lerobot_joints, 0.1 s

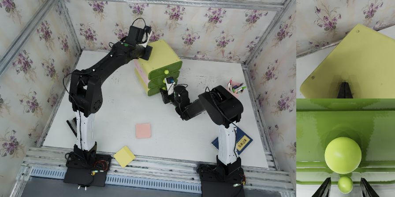R joints 33 122 49 52 3 2, 432 -28 51, 80 48 -36, 51 -86 0, 43. L joints -22 114 105 -28 -1 0, 530 89 239, 74 -29 -61, -37 -93 -1, 0. Camera -196 28 875, 56 3 -83, 9 -100 2
{"right_j1.pos": 33.4, "right_j2.pos": 122.1, "right_j3.pos": 49.1, "right_j4.pos": 51.6, "right_j5.pos": 2.5, "right_j6.pos": 1.5, "right_grip.pos": 44, "left_j1.pos": -21.9, "left_j2.pos": 114.5, "left_j3.pos": 104.9, "left_j4.pos": -27.6, "left_j5.pos": -0.7, "left_j6.pos": 0.4, "left_grip.pos": 0}

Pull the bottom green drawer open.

{"right_j1.pos": 33.2, "right_j2.pos": 124.2, "right_j3.pos": 50.2, "right_j4.pos": 51.9, "right_j5.pos": 1.9, "right_j6.pos": 1.2, "right_grip.pos": 0, "left_j1.pos": -22.1, "left_j2.pos": 115.3, "left_j3.pos": 105.2, "left_j4.pos": -29.9, "left_j5.pos": -0.8, "left_j6.pos": 0.1, "left_grip.pos": 1}
